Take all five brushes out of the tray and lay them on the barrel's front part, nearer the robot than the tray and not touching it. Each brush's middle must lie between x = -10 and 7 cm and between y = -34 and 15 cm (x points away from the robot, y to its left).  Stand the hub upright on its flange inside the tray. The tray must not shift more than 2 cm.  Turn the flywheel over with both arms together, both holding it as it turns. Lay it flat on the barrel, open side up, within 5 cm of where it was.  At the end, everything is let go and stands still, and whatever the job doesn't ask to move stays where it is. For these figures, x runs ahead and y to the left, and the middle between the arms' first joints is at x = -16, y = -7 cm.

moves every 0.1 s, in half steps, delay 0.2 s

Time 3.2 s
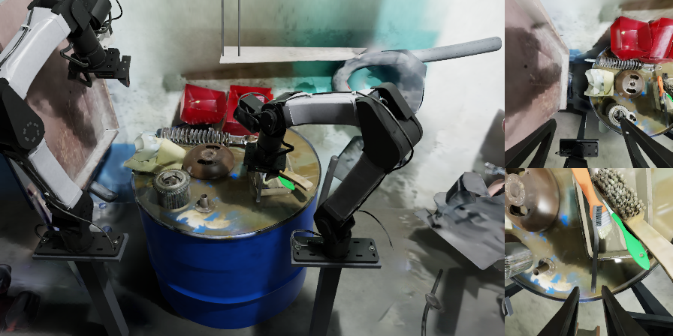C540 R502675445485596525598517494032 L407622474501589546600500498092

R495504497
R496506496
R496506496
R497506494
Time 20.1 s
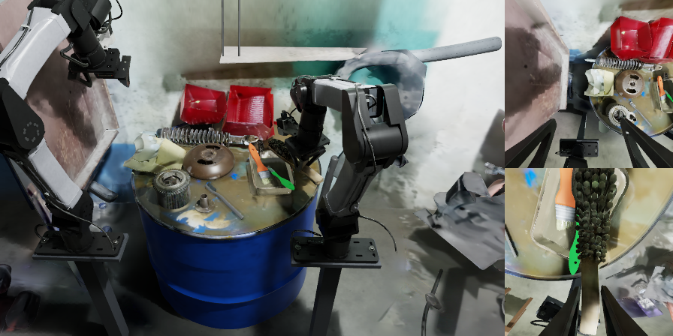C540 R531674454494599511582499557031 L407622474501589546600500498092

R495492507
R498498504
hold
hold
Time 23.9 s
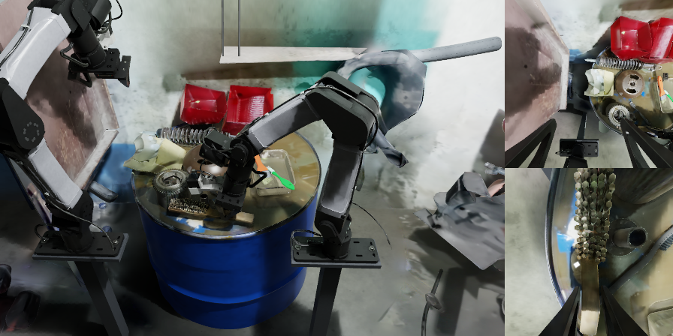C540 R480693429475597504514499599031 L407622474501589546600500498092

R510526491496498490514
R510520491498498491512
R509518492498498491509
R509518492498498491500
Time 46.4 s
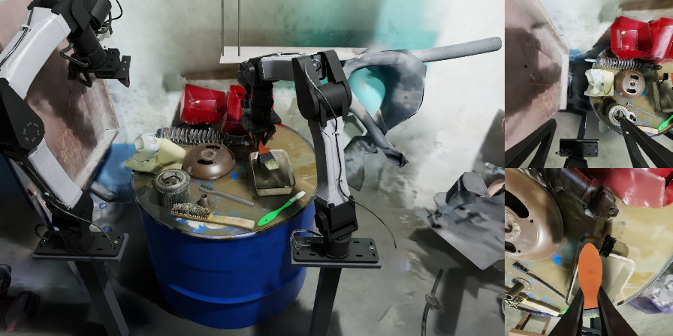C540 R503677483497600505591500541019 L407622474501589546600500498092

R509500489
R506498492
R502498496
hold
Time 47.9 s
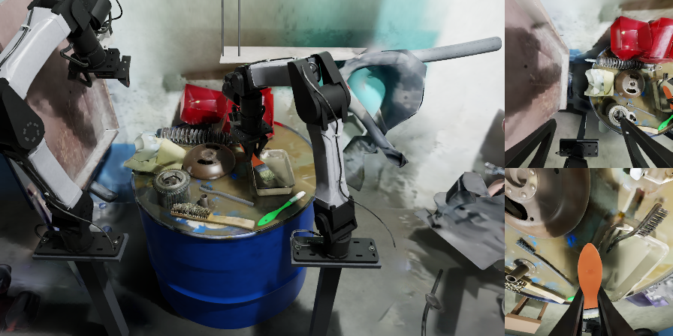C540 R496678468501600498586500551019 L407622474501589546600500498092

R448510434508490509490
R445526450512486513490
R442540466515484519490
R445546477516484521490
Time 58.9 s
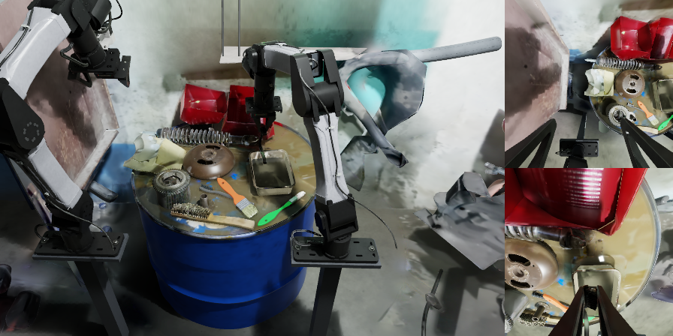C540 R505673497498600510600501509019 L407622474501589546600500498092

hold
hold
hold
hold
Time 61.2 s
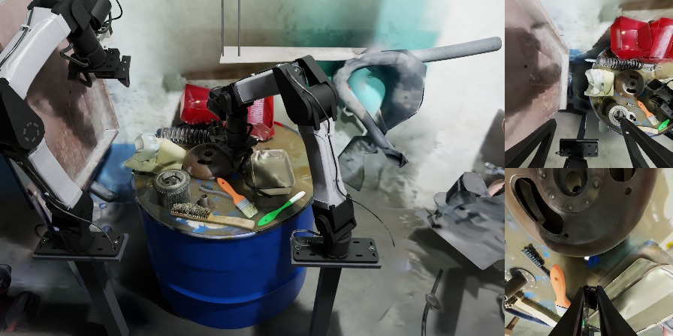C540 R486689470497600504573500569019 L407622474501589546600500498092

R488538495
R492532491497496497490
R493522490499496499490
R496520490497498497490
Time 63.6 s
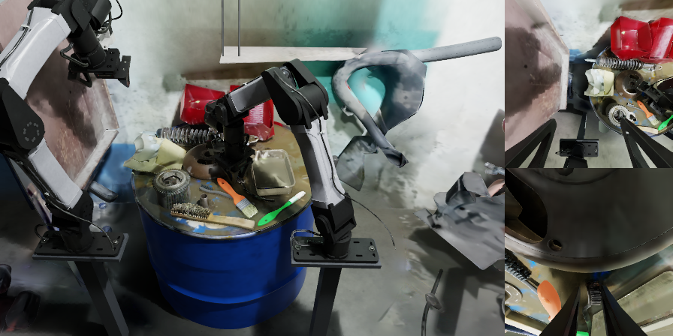C540 R486698468502600499571500571030 L407622474501589546600500498092

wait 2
R500468503507500507500
R500438503514500512500
R490420495519512521500
R475406493521524527500
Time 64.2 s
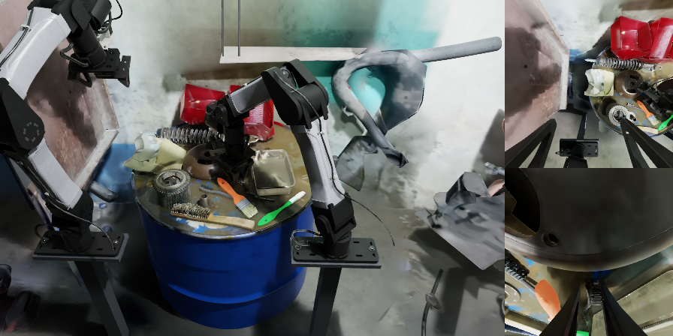C540 R487698467502600498571500570030 L407622474501589546600500498092

R453422475521530527506
R437442460518532526506
R438460461514528525500
R435466467516528523500
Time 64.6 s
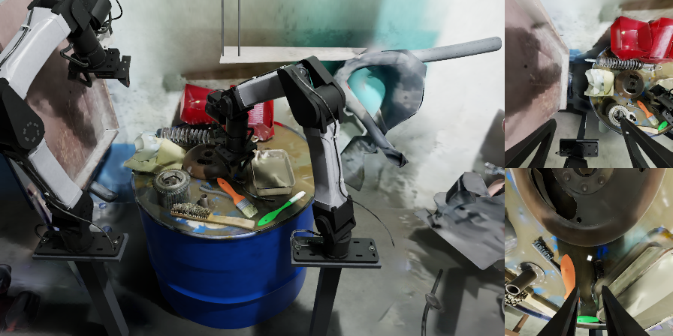C540 R486687464495600506576500565033 L407622474501589546600500498092

R431466474517528525500
R430466476518528526500
R445468490517522522500
R452470500517520519500
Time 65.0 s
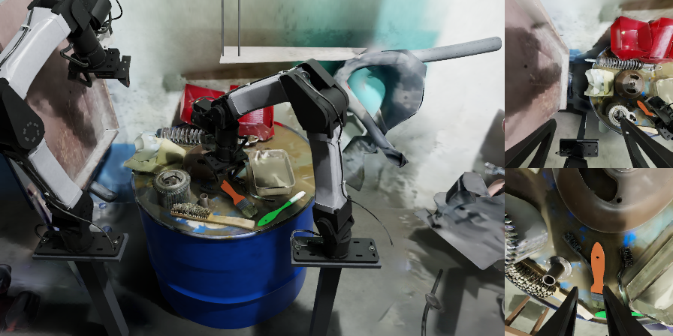C540 R477685451491599507583504556036 L407622474501589546600500498092

R454470506519518518500
R456470505519516518500
R455472503518512517500
R461472508518510517500
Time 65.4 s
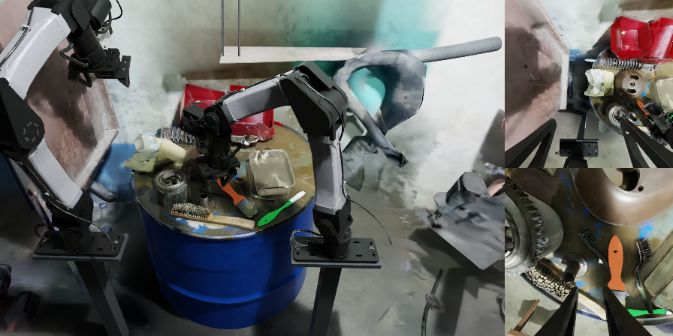C540 R472685446488599510586505550036 L407622474501589546600500498092

R464472514518510517500
R465472515516508518500
R465472512515508516500
R465474512515508516500
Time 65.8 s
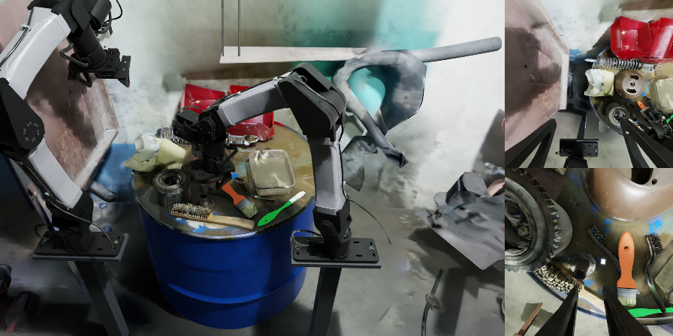C540 R469685443487598512588505547036 L407622474501589546600500498092

R467472514516506515500
R471472518516506515500
R475474523515504514500
R475474526513504515500
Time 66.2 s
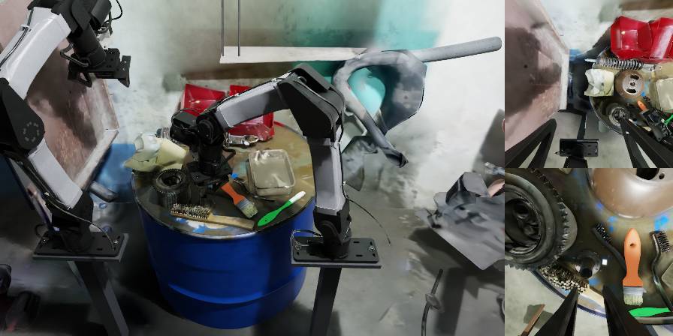C540 R468685441487598513589506546036 L407622474501589546600500498092

R476474524513502515500
R476474524513502515500
R479476522512502513500
R485480516509502510500
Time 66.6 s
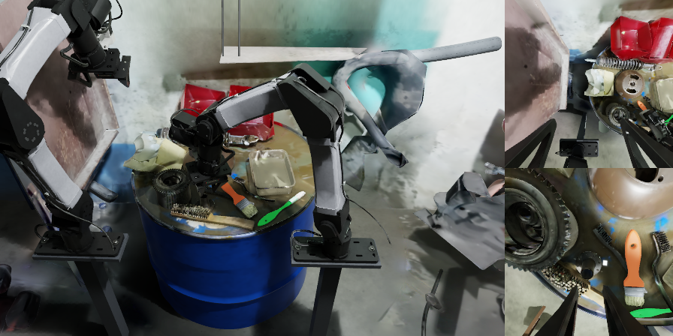C540 R467684441486598515589506545036 L407622474501589546600500498092

R491488511505502506500
R497496505
hold
hold
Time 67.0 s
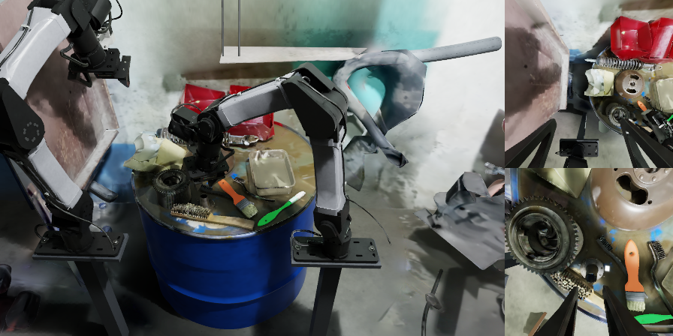C540 R464682444481596520589509545036 L407622474501589546600500498092

hold
R500522497496500493500
R500544497492500485500
R501562499491500481500
R501576499490500477500
R499564501491500481500
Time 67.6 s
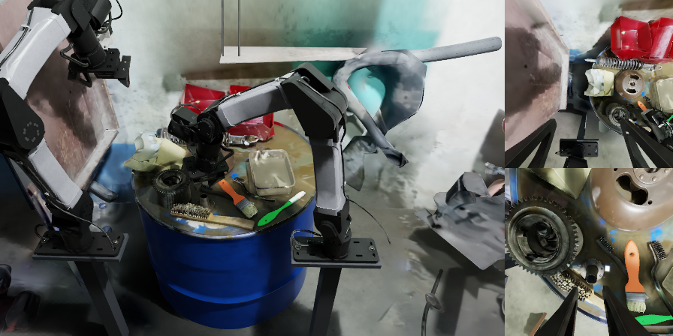C540 R464683444482597519589508544036 L407622474501589546600500498092

R494548503494500484500
R493528504496500490500
R494520503496500493500
R497516500497500494490
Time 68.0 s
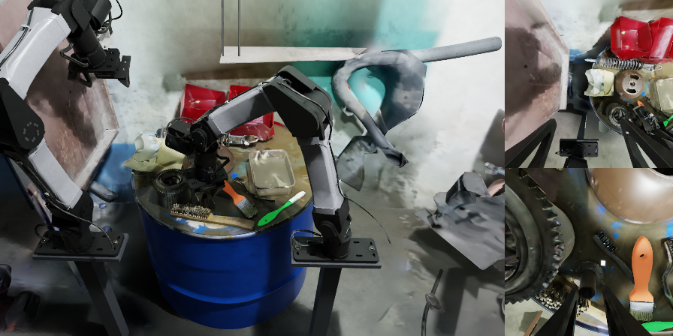C540 R465691444490598516590502544036 L407622474501589546600500498092

R497516500497500494490
R497516500497500494495
R499516499496498493500
R499514499497498494500
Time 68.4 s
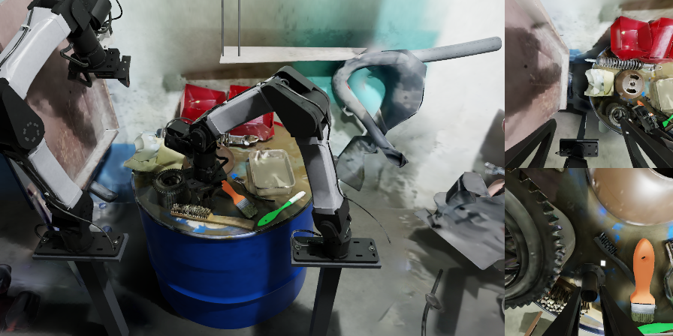C540 R465692444490598516590502544027 L407622474501589546600500498092

R503510497
R503504497497498497487
R501502499499498499487
R501502499499498499491
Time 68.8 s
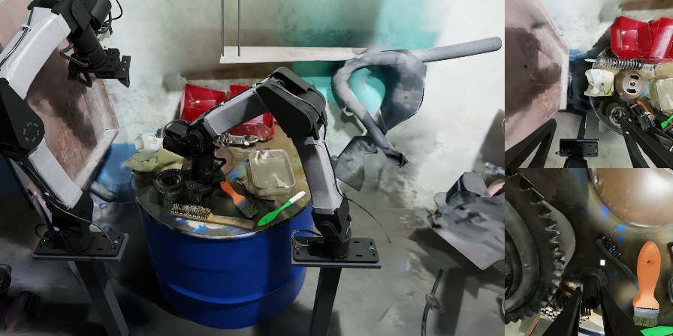C540 R464693444492599515590501544025 L407622474501589546600500498092

R503502497499498499491
R503502497499500499491
R504488502501500501490
R503476506503502506490
R504454510505504512490
R505432514508504517490
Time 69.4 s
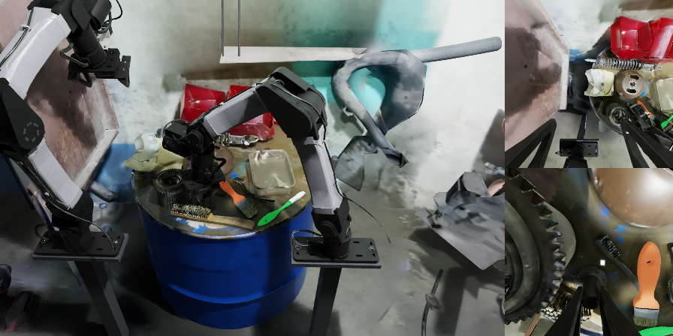C540 R464693444492599515590501544023 L407622474501589546600500498092

R505406514504500510490
R506388516499498499490
R506410513
R510442505
R526484493495500494490
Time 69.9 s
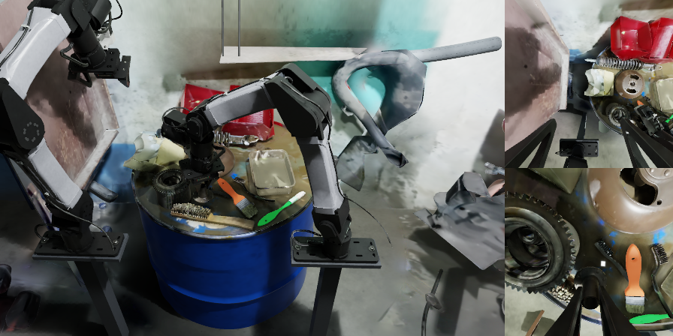C540 R462683447489598517590503544023 L407622474501589546600500498092

R527492492495500494490
R517490498
R513488499
R510488499
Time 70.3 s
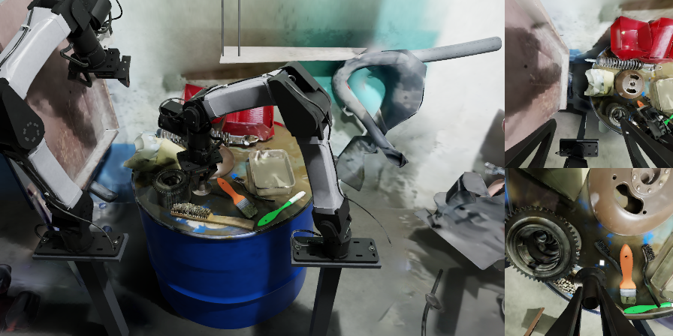C540 R463680447491598515589501545023 L407622474501589546600500498092

R506488497
R502488496
R500490497
R502494496
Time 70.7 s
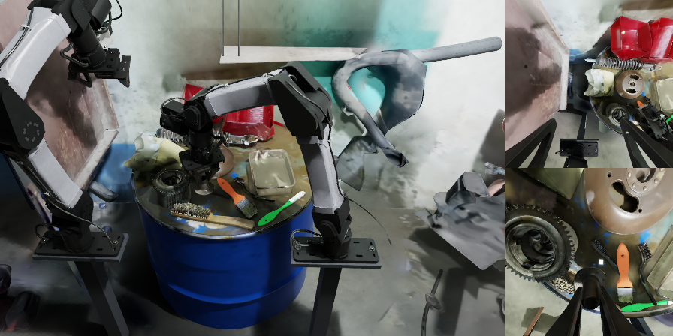C540 R464679447493599515590500544023 L407622474501589546600500498092

hold
R502504496
R501504499
hold
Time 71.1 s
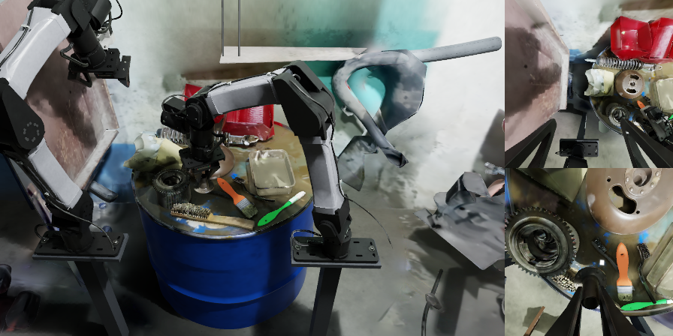C540 R464678447491598515589501545023 L407622474501589546600500498092

hold
R525496515501496499490
R551492530503490500490
R570484542504486499490
R549480537505486503490
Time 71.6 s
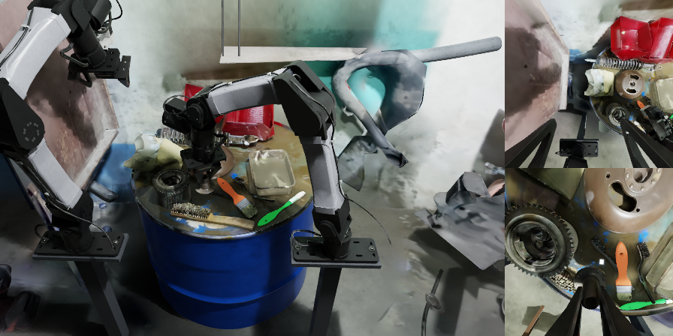C540 R467678447492599514589501545023 L407622474501589546600500498092

R541480536507482505490
R546488534505478503490
R560490540504478502490
R543490536506482500490
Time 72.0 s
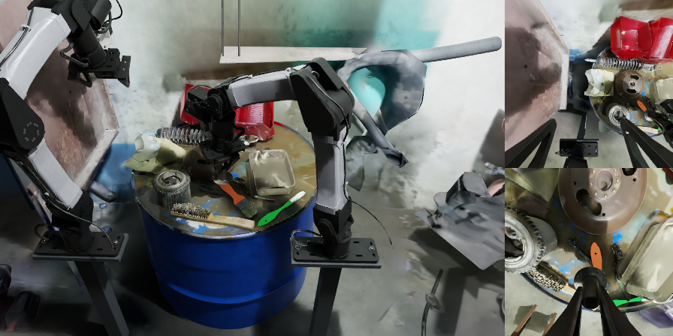C540 R478676453492599515587500549023 L407622474501589546600500498092

R541488536507480502490
R546492536505476503490
R557494540505472503490
R543492539507478505490
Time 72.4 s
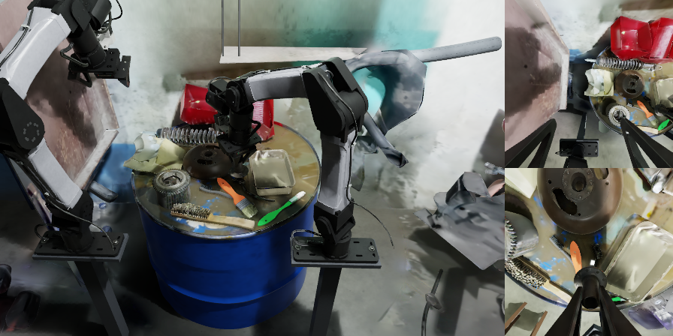C540 R488674459491598515584499555023 L407622474501589546600500498092

R538494539508474503490
R539498540508470503490
R550502547510466505490
R537500544510474505490
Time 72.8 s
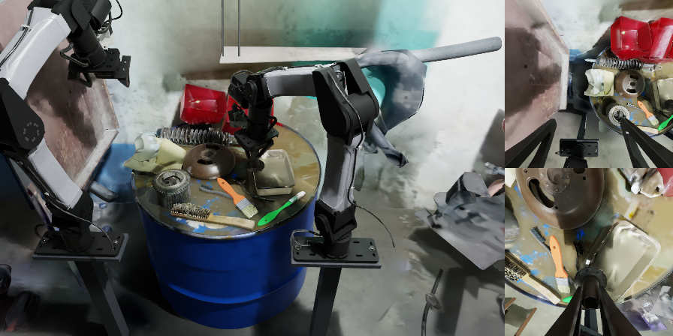C540 R499674464491599515579498561023 L407622474501589546600500498092

R518502543514470506490
R501506543518466508490
R500512545519464510490
R507512553521466511490
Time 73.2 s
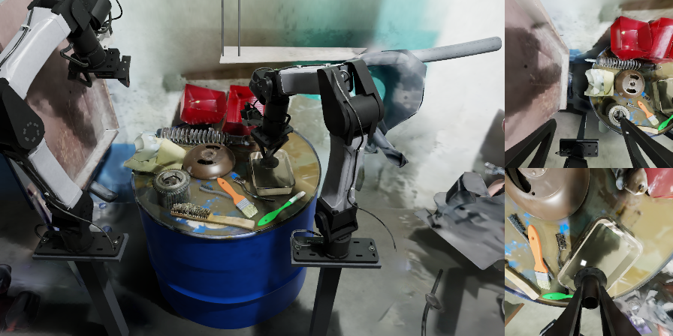C540 R509675468491599514574497568023 L407622474501589546600500498092

R497530548521474511490
R485544540519482510490
R476542530514488509490
R474540531508492506490
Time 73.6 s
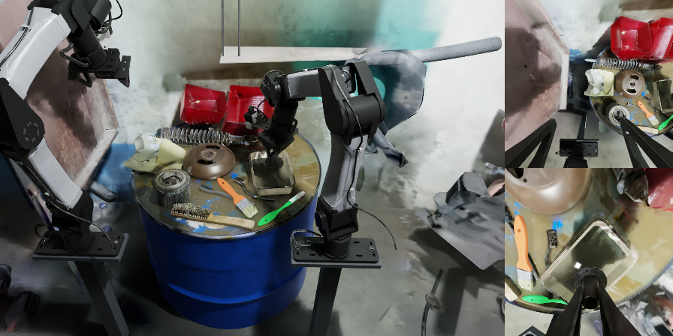C540 R513680472486598517563495578023 L407622474501589546600500498092

R473538533503496506490
R476546527498496504490
R481540520
R482532516497498503490
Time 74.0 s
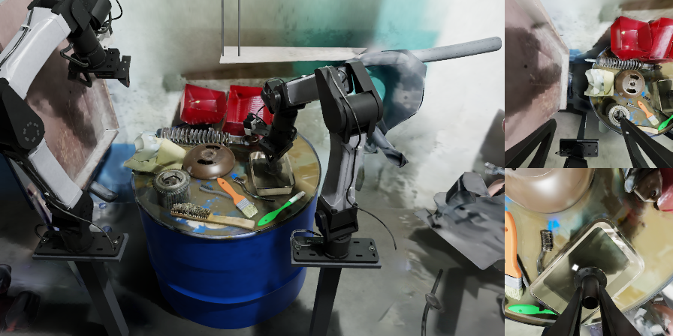C540 R512685473485597518560494579023 L407622474501589546600500498092

R485530511496498501490
R487532506493498501490
R487528506493498501490
R489526502493498501490
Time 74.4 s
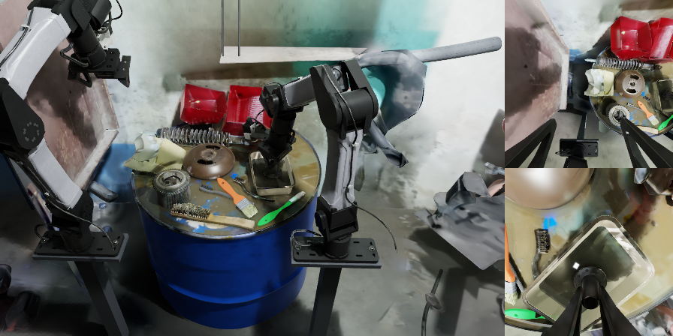C540 R512688473486598515560496580023 L407622474501589546600500498092

R489526499492498500490
R492524497489498499490
R490522498492498500514
R489518502493498501512
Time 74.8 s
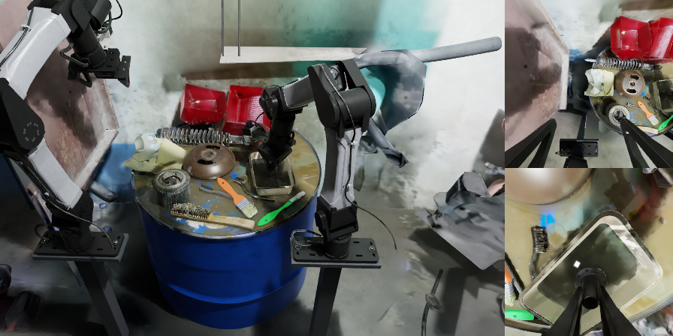C540 R512690473487598513560497580023 L407622474501589546600500498092

R487514504496498501508
R487514504
R488514505
R490514504
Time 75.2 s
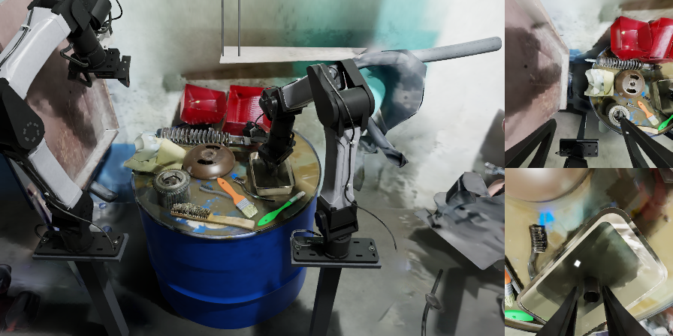C540 R512691472488598512560497580035 L407622474501589546600500498092

R490512507
R490504507
R492498510
R495496507
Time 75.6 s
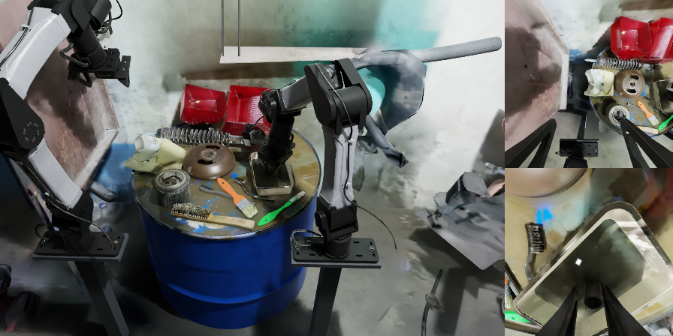C540 R512693472488599510560499580035 L407622474501589546600500498092

R496498504
R499500501
hold
R500472500510500505500 L503500503513492494500
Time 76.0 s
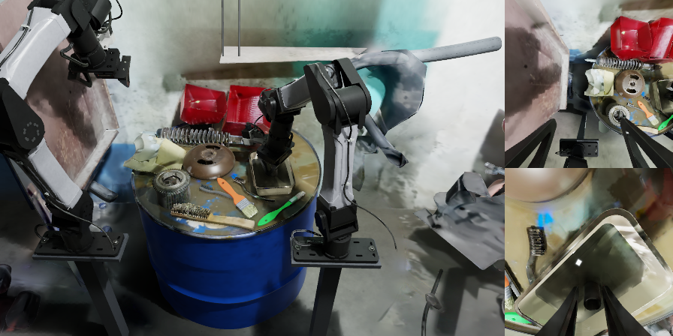C540 R511693473487599510560500580035 L407622474501589546600500498092

R499442501519500510500 L505498506526484487500
R491432502524492521506 L505496509538478479500
R486434502527484533506 L506482516548474476500
R469458501522476537530 L507476526552470472495
R454476506521474538527 L510474532553470469495
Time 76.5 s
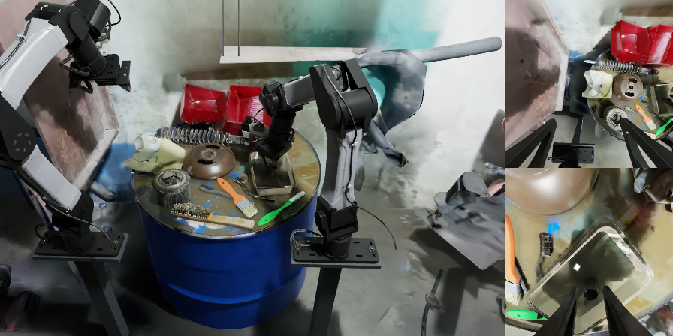C540 R510686474481597517558497581038 L407625473502585553600495504092

R430480517522472539513 L509474534550470466495
R414476524525472542500 L507470534549472464500
R424478523524478535500 L505468530541478471500
R420490521520478531500 L504468529537480472500
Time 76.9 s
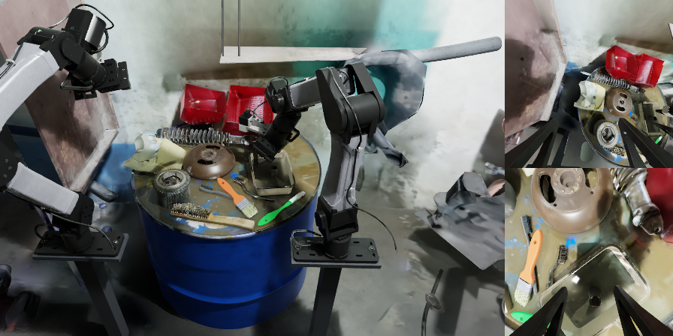C540 R504682475463590521550500587066 L409625473505572569597480513086

R414500518515480529500 L506468527537482472500
R407504522515480529500 L504474523536482471500
R402498529515482529500 L506474519536482471500
R400490536517484531500 L506468519536482468500
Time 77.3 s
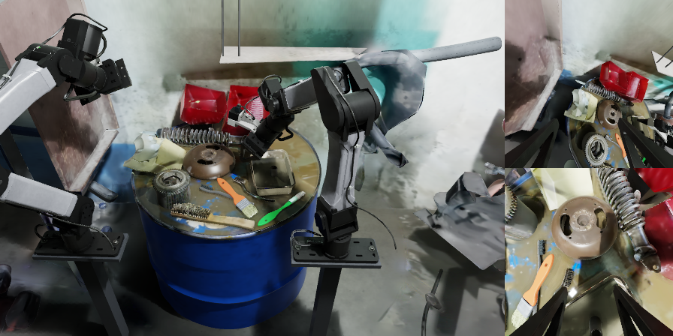C540 R492681479448582523540499592066 L409625475507561579593467518085

R403480542518488529500 L505468520534482469500
R421472538517492525500 L500470518528484475500
R432470535516494523500 L502470517527486479495
R442474531513496521500 L501470516525488480495
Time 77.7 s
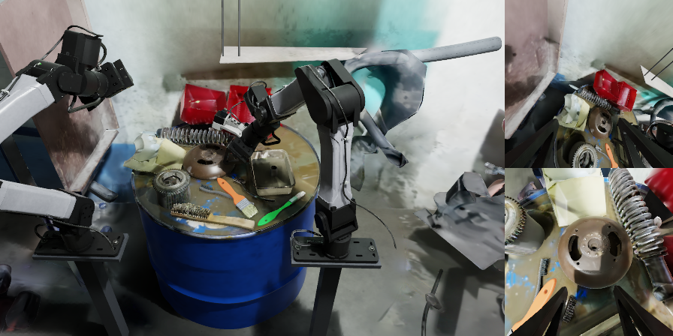C540 R479685481439576520532500595066 L410625476509551586586454519085

R445480528512496519500 L501474513522490480500
R451482523510498518500 L498476510519490483500
R456482520509498516500 L500476508519492485500
R462480521509498513500 L500478508518494487500
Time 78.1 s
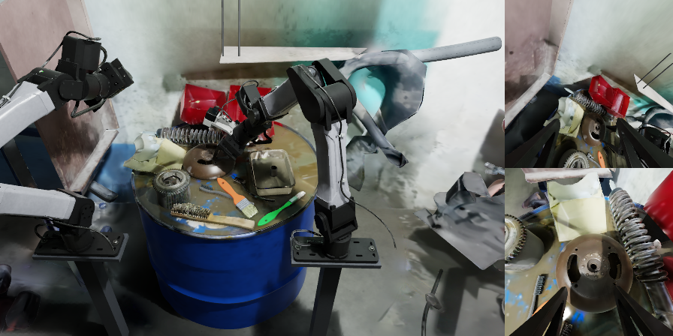C540 R471684484433572521529498596066 L411624478509544589582446519081

R465480521509498513500 L500480508516494488500
R468480518509498513500 L500480508515494489500
R469482517508498512500 L498480507515494489500
R468484515508498512500 L500482506515494489500
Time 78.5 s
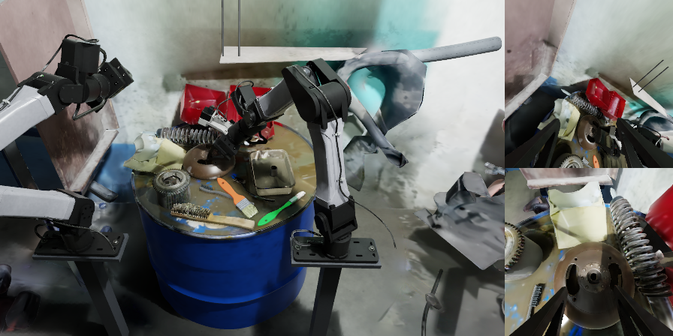C540 R467684486431569522527497596066 L411623478509541591579441519081

R472482514508500512500 L498482504513494491500
R480482510507500510500 L498482504512496492500
R485482511505500509500 L498482504510496493500
R488484511505500509500 L498484504510496496500
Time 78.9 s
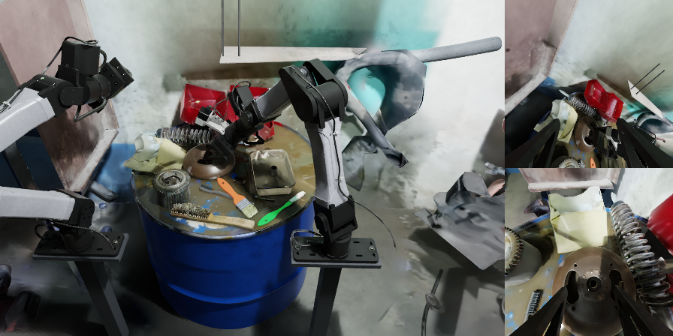C540 R465684487430568522526497596066 L411623478509538592577439518081

R488484511505500509500 L498488504507496496500
R488486511505500509500 L500492503
R490488509504502507500 L499496501
R493490507
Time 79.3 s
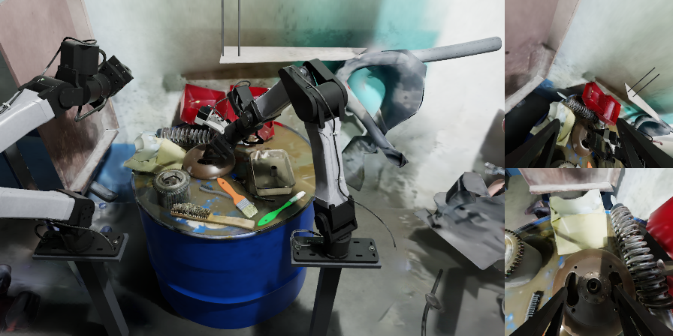C540 R464683487429567522526496596066 L411621479508535593575437517081

R496494504
hold
hold
hold
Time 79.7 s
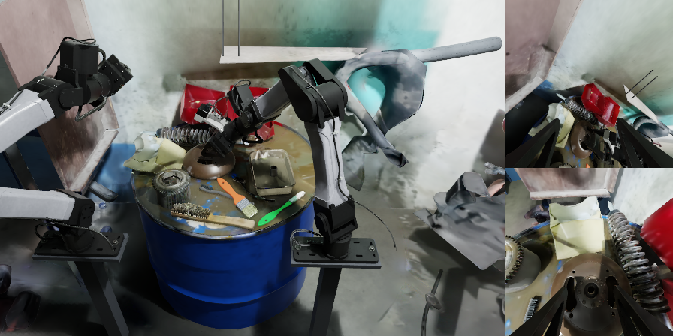C540 R463682488427564524527496596066 L411621479508534594575436517081

hold
R497516500497498497500 L503500500508498488500
R496528501496498496500 L505500503515494478500
R496528501496498496500 L504498504517494477500
R497526500496498496500 L504486507521492470500
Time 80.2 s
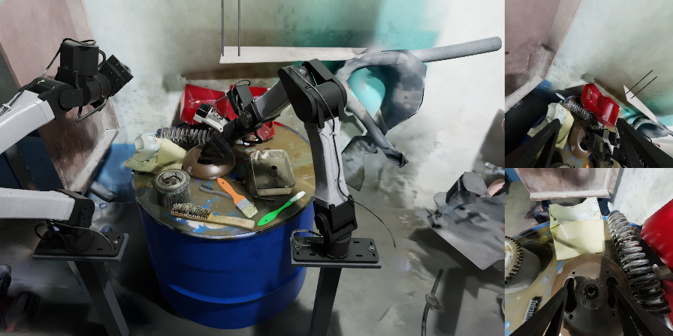C540 R463683488427564523527496596066 L411622479508533594573434517081

R496518501497498497500 L502476509523490466500
R496516501 L504478507522492467500
R497518500497498497500 L504476507522492464495
R497520500 L502478509523492463495
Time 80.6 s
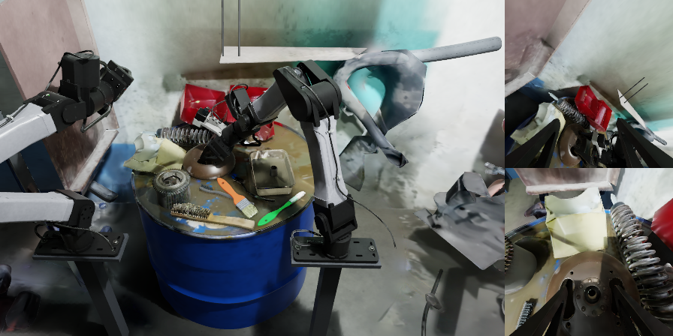C540 R462687488428566521527498596066 L412623479508524597564424514081

R496518501497498497500 L504478507522492464500
R497514500 L504478507524492457500
R497510500 L505474506527492452500
R499506499499498499496 L501478504520494463500
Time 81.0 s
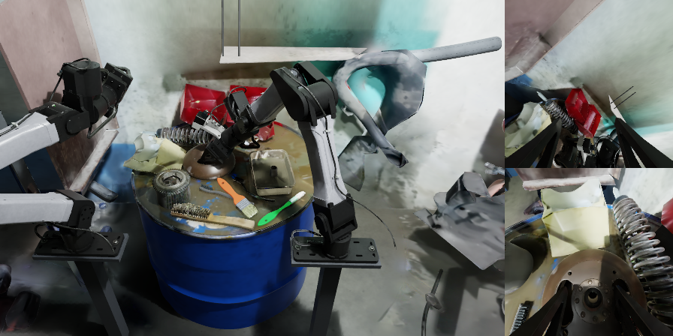C540 R462690489429567520527500596066 L412623480508516598553416510076

R500504500 L500476503515496475500
L497472503511498485500
R500504497 L499482501506500492500
R502506496 L499490501
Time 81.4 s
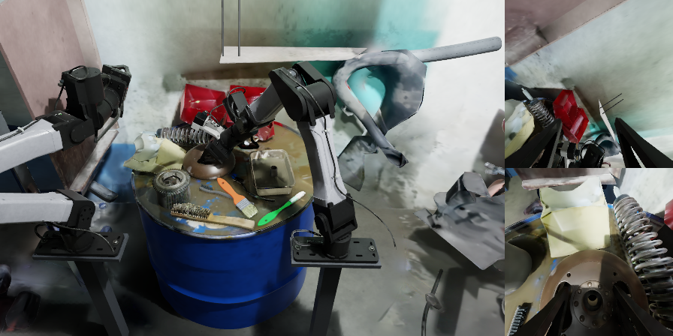C540 R461690489429567520526500596063 L413622481507505600536407503076

R503504497 L500494500
R503504497499500499477 L501494501
R503504497499500499477 L503496500
R502504493499498499483 L501496501
